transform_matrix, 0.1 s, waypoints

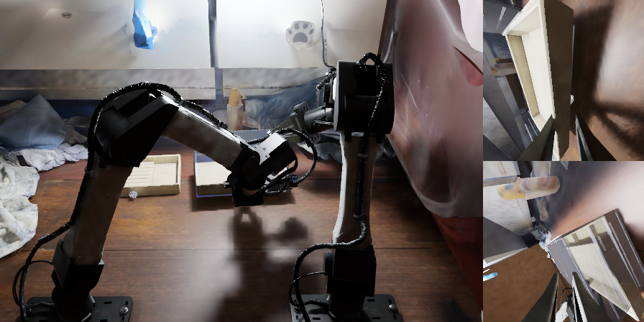R 450 -155 127, 28 82 -51, -43 -36 -82, 20. L 327 -67 54, 70 8 -71, -70 -7 -71, 28. Camera -555 -53 761, 81 -1 -58, -1 -100 0
right matrix: 0.857 -0.433 0.279 0.450 -0.450 -0.363 0.816 -0.155 -0.252 -0.825 -0.506 0.127; gripper: 0.020
left matrix: 0.100 -0.703 0.704 0.327 -0.995 -0.066 0.075 -0.067 -0.006 -0.708 -0.706 0.054; gripper: 0.028

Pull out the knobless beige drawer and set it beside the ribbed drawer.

right matrix: 0.835 -0.484 0.262 0.443 -0.473 -0.390 0.790 -0.159 -0.280 -0.784 -0.554 0.110
left matrix: 0.072 -0.831 0.551 0.292 -0.996 -0.035 0.077 -0.061 -0.045 -0.555 -0.831 0.054
